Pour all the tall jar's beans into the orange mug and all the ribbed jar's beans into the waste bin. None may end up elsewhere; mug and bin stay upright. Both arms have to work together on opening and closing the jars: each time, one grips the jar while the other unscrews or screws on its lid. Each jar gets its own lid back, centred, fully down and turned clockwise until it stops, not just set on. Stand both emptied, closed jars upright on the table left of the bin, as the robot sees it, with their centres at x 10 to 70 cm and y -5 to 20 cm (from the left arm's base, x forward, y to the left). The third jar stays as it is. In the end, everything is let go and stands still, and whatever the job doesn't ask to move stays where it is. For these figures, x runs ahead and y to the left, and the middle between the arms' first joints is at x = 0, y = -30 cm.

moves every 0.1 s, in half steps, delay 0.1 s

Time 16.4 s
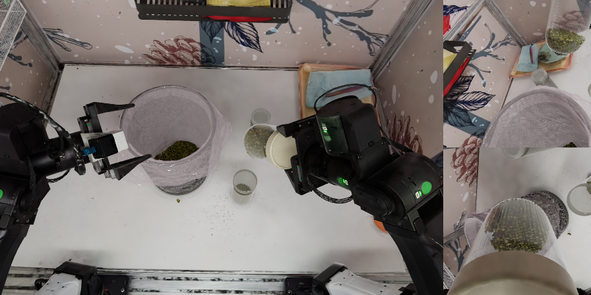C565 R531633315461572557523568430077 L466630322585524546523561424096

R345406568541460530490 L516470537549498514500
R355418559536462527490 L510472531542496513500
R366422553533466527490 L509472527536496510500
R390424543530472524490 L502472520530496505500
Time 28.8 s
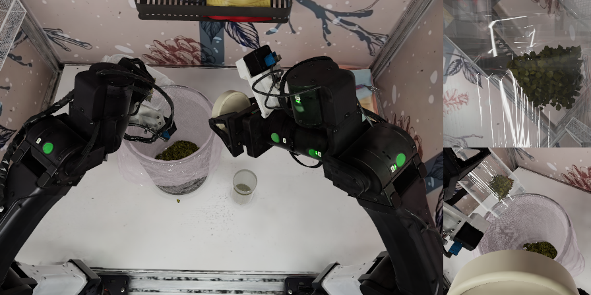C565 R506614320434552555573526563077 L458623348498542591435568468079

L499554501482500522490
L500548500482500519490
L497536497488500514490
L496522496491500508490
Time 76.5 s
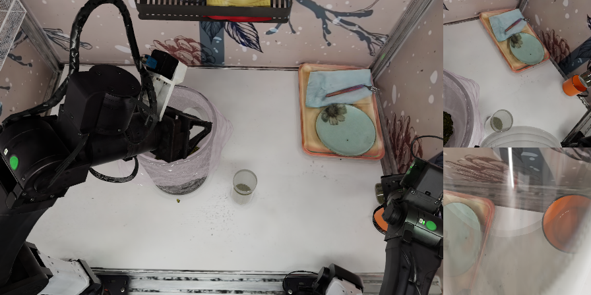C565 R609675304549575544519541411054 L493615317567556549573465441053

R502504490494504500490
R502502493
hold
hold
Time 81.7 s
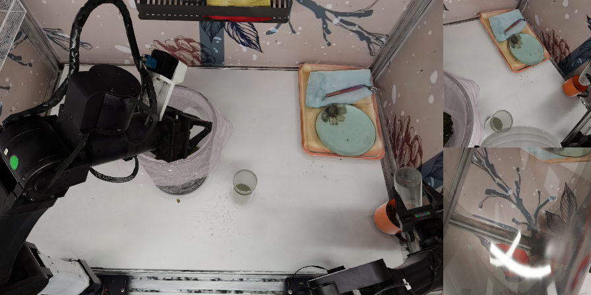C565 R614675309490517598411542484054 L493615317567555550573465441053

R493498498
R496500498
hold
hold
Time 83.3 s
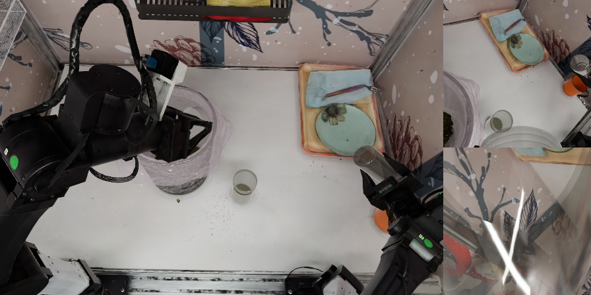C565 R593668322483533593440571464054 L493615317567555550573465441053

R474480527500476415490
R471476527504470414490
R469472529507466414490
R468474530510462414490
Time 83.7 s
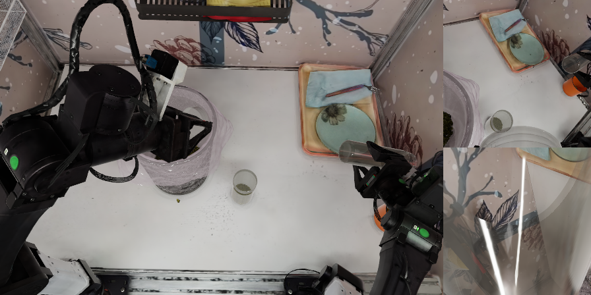C565 R586664326481539590478588457054 L493615317567555550573465441053

R466472529513460417490
R465472527516458417490
R462472527519456417490
R461472528521456417490
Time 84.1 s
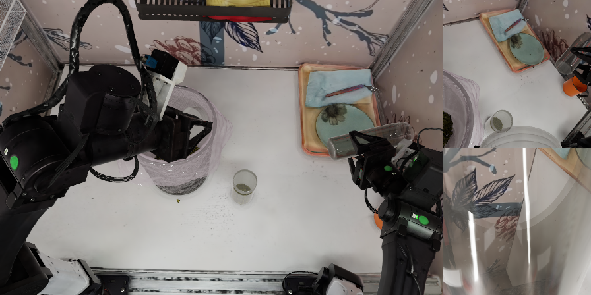C565 R578660330474542587522590463054 L493615317567555550573465441053

R459472527523454419490
R458472528526454419490
R458470528527454420490
R455474528531452422490
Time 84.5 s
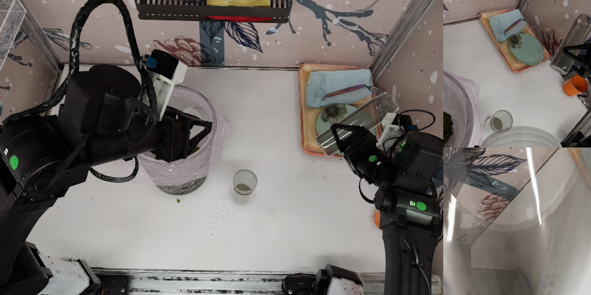C565 R569655334466544583561578484054 L493615317567555550573465441053

R454474527532452423490
R452476525534452425490
R450474525535452426490
R448474524538450426490
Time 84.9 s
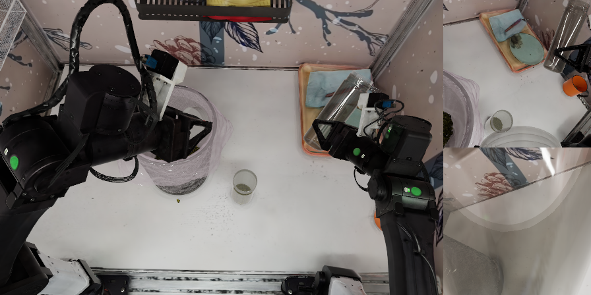C565 R560652337458545579584553514054 L493615317567555550573465441053

R447476522539450428490
R445478521541450429490
R443478518542450431490
R441478516543450432490
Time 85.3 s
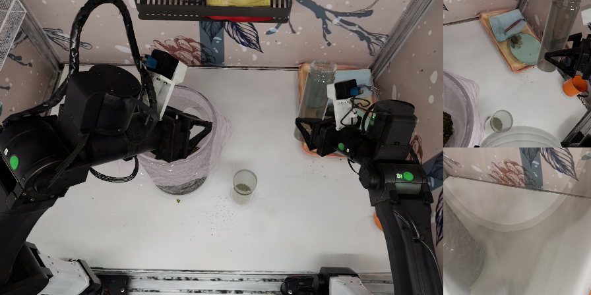C565 R551648340451546574587519546054 L493615317567555550573465441053

R439480513545450434490
R439482513546450435490
R436484510548450437490
R436484510549450438490
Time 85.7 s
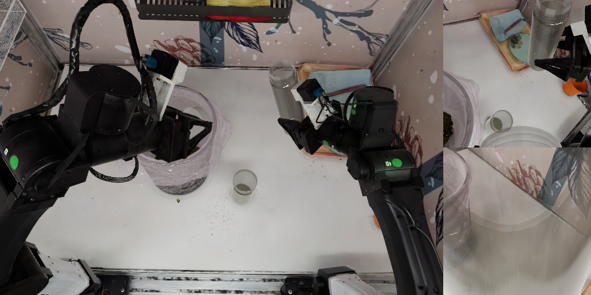C565 R540644341444547568570482570054 L493615317567555550573465441053

R435484506550448440490
R433484505552448441490
R440486504550454448490 L507506507
R445490502544458453490 L514512512
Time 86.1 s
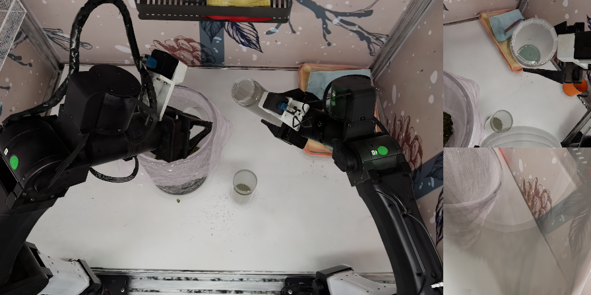C565 R528641341437548562538449578054 L493615317567555550573465441053

R457494501537468463490 L522518518
R465494503531474469490 L529520522
R480500505521486478490 L525510518
R490500507513494488490 L518504513
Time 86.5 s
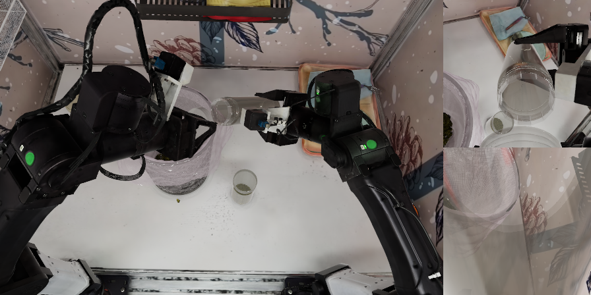C565 R521640340434548557512432572054 L495618319566556549573465442053

R497502508507500493490 L512500510
R498502507 L511504509
R498502507 L508506509
R498502507 L510506507
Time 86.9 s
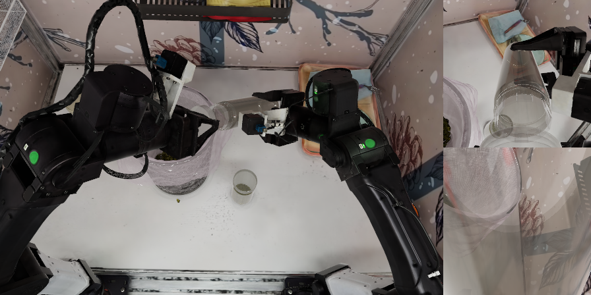C565 R521640340434548557508428569054 L496617320567555550573464441053

R497502506 L507508507
R497502506 L505506506
R497500506
R498500504
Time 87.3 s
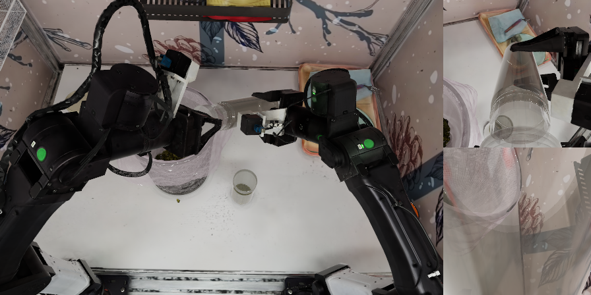C565 R521640341435549558507428569054 L497618321567556549573465441053

hold
hold
hold
hold
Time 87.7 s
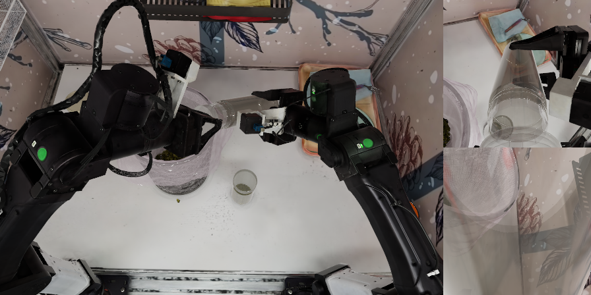C565 R521640341435549559508428568054 L497618321567556549573465442053

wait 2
L503498503
L504500507
L508504512
L514506515
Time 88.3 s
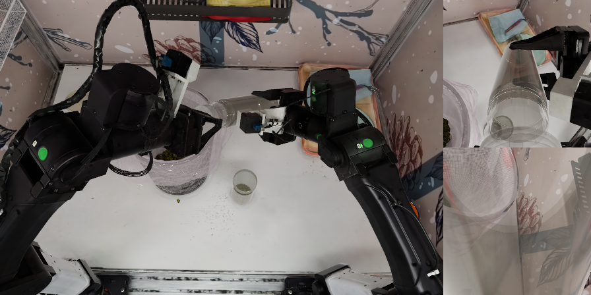C565 R521640341435548559508428569054 L498619321567556549573465442053

L518510516
L519512515
L519514515
L521518513
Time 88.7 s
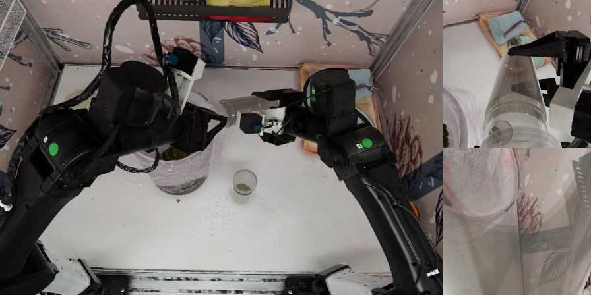C565 R521640341435549559508428569054 L500619323567555550573465441053

L522522515
L522526515
L519522515
R497496497 L518520513
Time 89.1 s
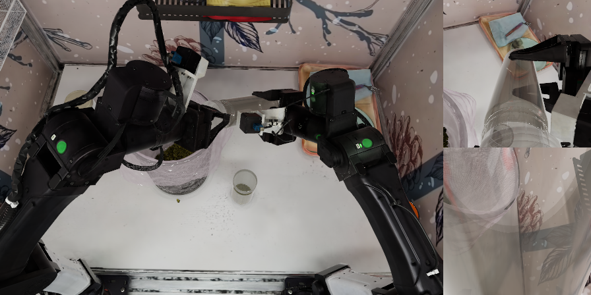C565 R521640341436549559509428569054 L501620324566555551573465442053

R496496496 L518516511
R496496496 L519516509
R496496496 L518514511
R496496496 L517512509
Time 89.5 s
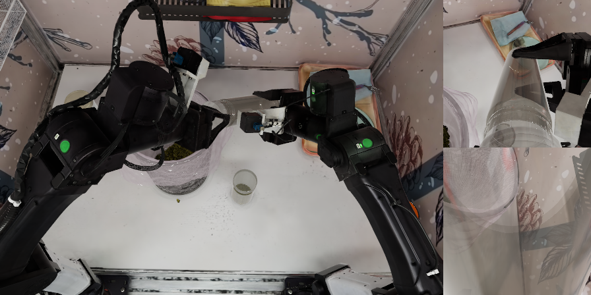C565 R521640342436549559509428569054 L501622325566556551574465442053

R497498497 L510504502
R494496497 L502498496
R494496497 L500498497
R494496497
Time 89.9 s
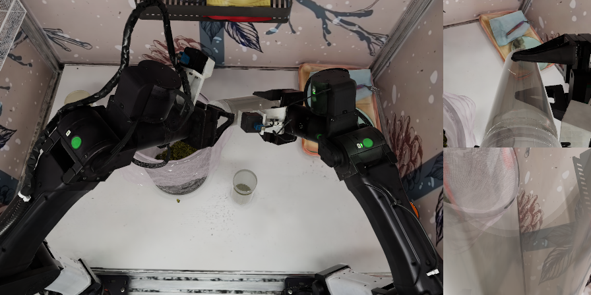C565 R521640342436549559509428569054 L503623326566556550574465442053

R494496497 L500498497
R494496497 L499498496
R494496497 L500498497
R494496497
R496496498
R496496498
R496496498
R496496498 L499498499526520519490
R496496498 L499498499554542540490
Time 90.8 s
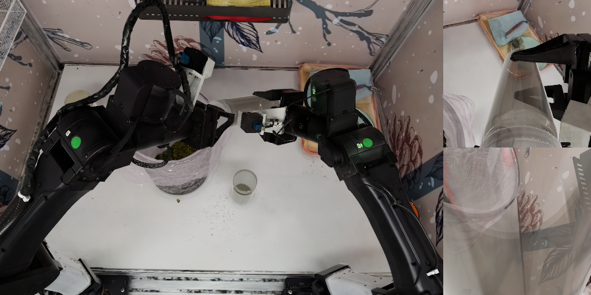C565 R521640342436549559509428569054 L503623326566556550573466441053

R496496498 L499498499577560557490
R499496499 L497498500590570567490
R499498499 L499498501597576571490
L499498501601578573490
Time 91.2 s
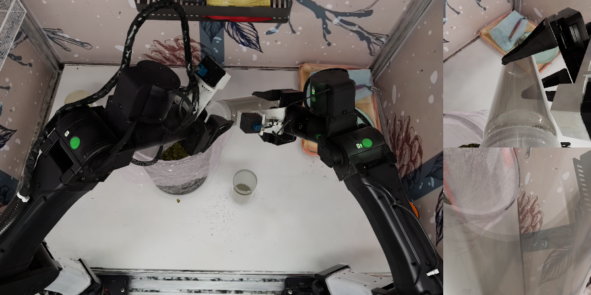C565 R521640341436549559509428569054 L503623326567556550558504418053

L499498501602578574490
L499498501602578574490
L498498504581562558490
L498498504559544543490
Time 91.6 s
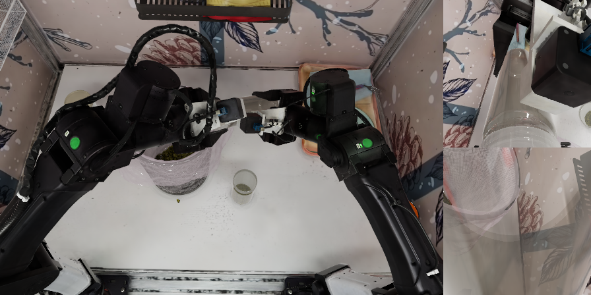C565 R521640341436549559509428569054 L503623326567556549515555418053

L498498504541528530490
L500498503530520521490
L498498504521512513490
L498498504514508509490
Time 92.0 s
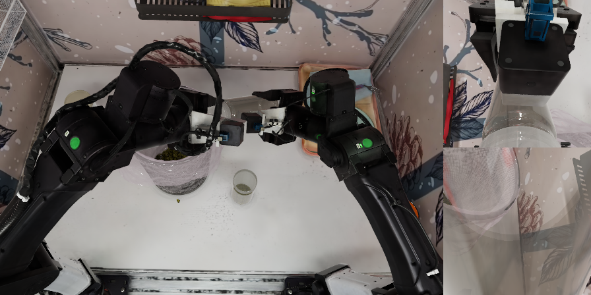C565 R521640341436549559509428569054 L503623326567556549495570428053

L500498503512506508490
L499500501511506509490
L499500501511506509490
L499500501511506509490
L499500501511506509490
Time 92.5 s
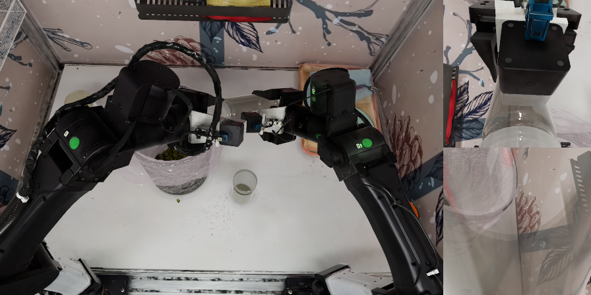C565 R521640342436548560509427568054 L503623326567555550495570429053

R500502497 L499500501510506507490
R500504494 L499502501508506509490
R499506493 L499504501507506507490
R499510493494498500490 L499506501505504509490
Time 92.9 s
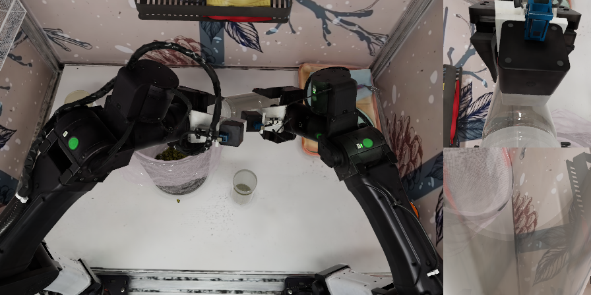C565 R521638342436547561509426567054 L503622326567554551494572431053

R500514492492498500490 L500510500504504507490
R500514492492498500490 L499510499504504507490
R500516492490498498490 L499510499504504507490
R500514492492498500490 L499510499501504507490
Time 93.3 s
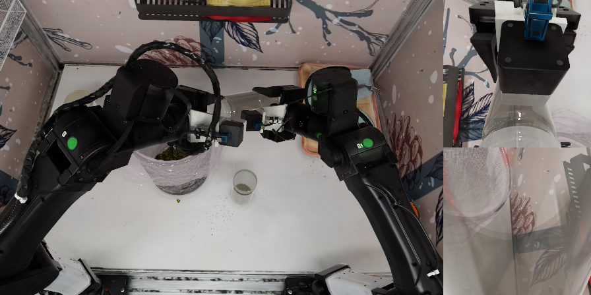C565 R521638343436546561510425566054 L503621326567554551494573432053

R499512493493498498490 L499510499496498501490
R499512493493498498490 L499510499489494497490
R499512493493498498490 L499510499489494497490
R499510496 L500510500489494497490
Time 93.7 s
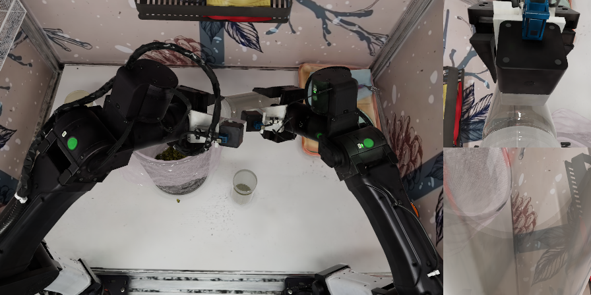C565 R521638342436547561509426567054 L503621326567554551493573432053

R497510497 L499508501489492497490
R497508500 L499508501492492497490
R497506500 L499506501492492497490
R499504501 L500506503492492497490
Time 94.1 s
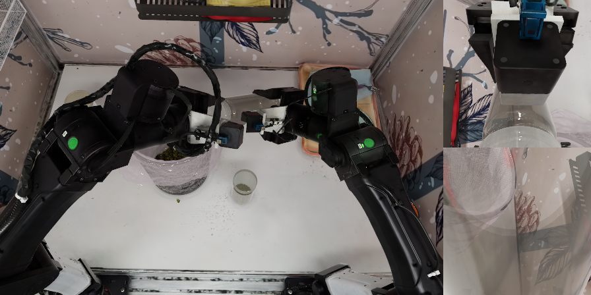C565 R521639341436548560509427568054 L503622326567555550492572431053

R499504501 L500504503493492496490
L500504503493492496490
R498498504 L501502504496494496490
R500496506 L500498506496494496490
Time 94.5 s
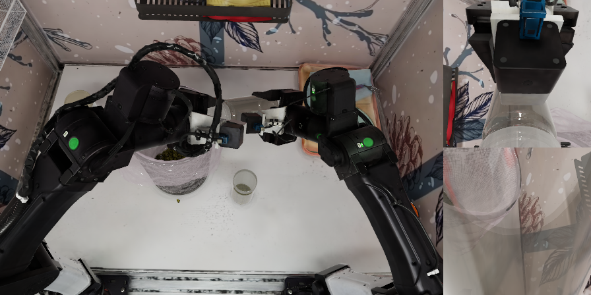C565 R521640341436550558508429570054 L503623325567556549493570429053

R500494506 L500496506499496496490
R500494506 L501494504
R501492504 L501494504
R501492504 L501494504
R501492504504502502540 L501494504
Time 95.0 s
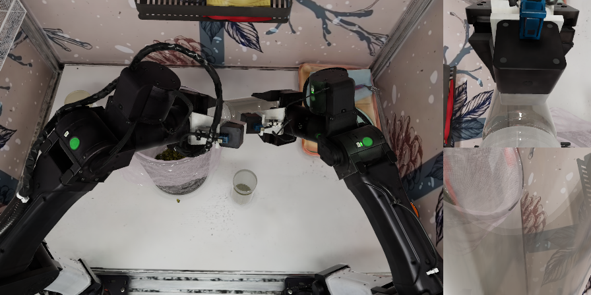C565 R521641341435550557508429570054 L503623325566556549493570429053

R503492503504502502540 L501494504
R507492504506504500536 L500494503499496496490
R528494521509516495506 L497490491493498493490
R543488517510520493500 L493482487495498491490
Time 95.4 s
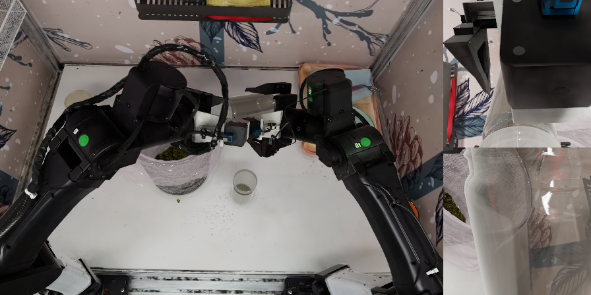C565 R517640337429549550504431572094 L504625328564557551492572431053

R553480510510522493500 L493482487495500491490
R575468496509522492500 L493482487496500493490
R594462484509522492500 L495482488497500494490
R604458480507522490500 L465480494499490493490
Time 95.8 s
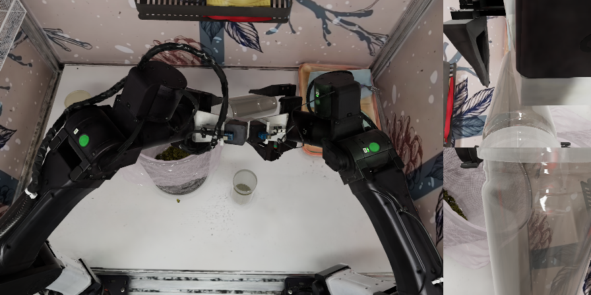C565 R520638334428548550505431572095 L504625328565557551494570429053

R604454474510520490500 L436482505500478492490
R590462479509516489500 L395488513500464492490
R581474485506516489500 L367490528502450493490
R558490498503514489500 L356492539502442493490
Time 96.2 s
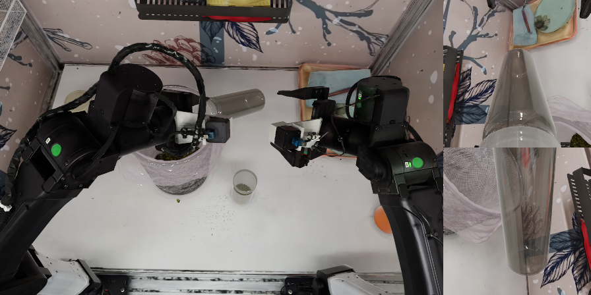C565 R532630328429546553507430571095 L494622326562554556505570428053

R542500507503516489500 L357494543502440493490
R534502513503516489500 L358500544500440492490
R533500518506518489500 L360504543499440493490
R535498522508520488500 L357506540497442491490
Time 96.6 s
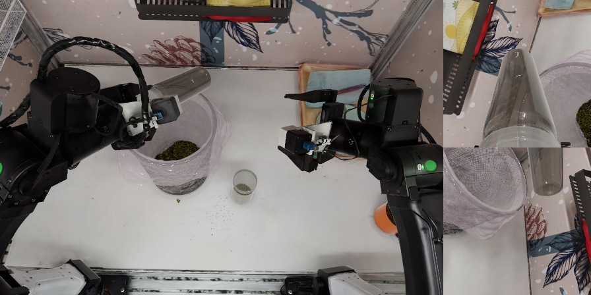C565 R533630326427546551506431572095 L470619331546550573530569434053

R536498524508520488500 L357506537496442493490
R533498524508520488500 L355520529489440494490
R530500521506518489500 L358532520482440492490
R522502518505516490500 L361560506469440490490
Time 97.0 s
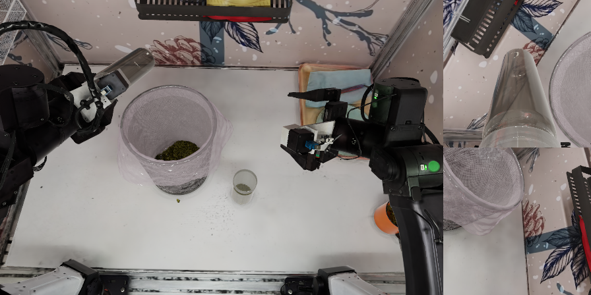C565 R535629326429547553507430571095 L447617336524548584553566447053

R516504515503512492500 L366580494461440487490
R510502510503508494500 L381602477448442483490
R505500506 L394618462440446479490
R501498504 L414636454432452476490
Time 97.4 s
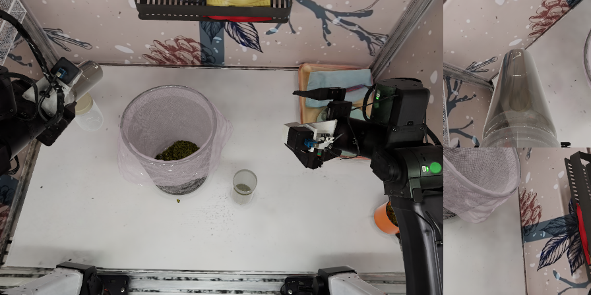C565 R538630328434549558508429570095 L425624336501559581574554460053

L425650452427456475490
L442664453424460475490
L451668450423464476490
L468666451426472479490
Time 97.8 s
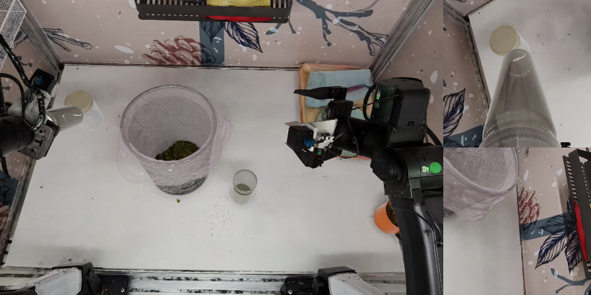C565 R538630328435549559508428569095 L412642330492581558589532467053

L476664451427476480490
L489664450430482483490
L495662450431484485490
L496644460441490487490
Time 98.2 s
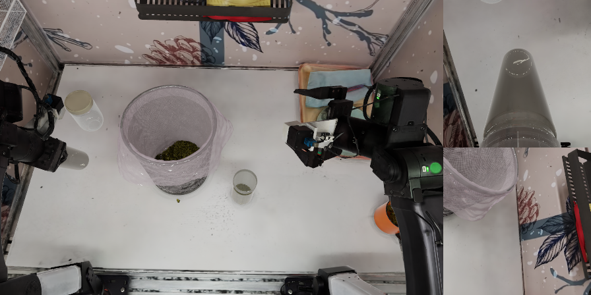C565 R538630329435548559508428569095 L408666324495596528595514472053

L495624472449492490490
L495588486465496492490
L497564491475498496490
L499546490480500496490
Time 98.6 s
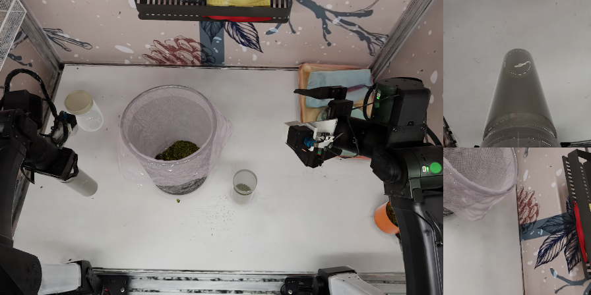C565 R538630329435548559508428569095 L407682322499600507597503474053

L501542486480500496490
L499536482480500496490
L501532477480500496490
L501526475482502498490
